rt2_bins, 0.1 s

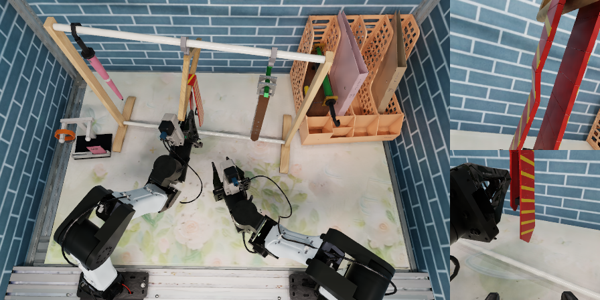R 318 -4 183, 92 38 -5, 38 -93 0, 39. L 453 93 223, 97 -15 19, -20 -95 26, 21. Camera 53 -17 922, 38 0 -92, 1 -100 0

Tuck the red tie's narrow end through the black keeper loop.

0 128 128 128 128 128 128 143 134 127 129 127 128 127 198
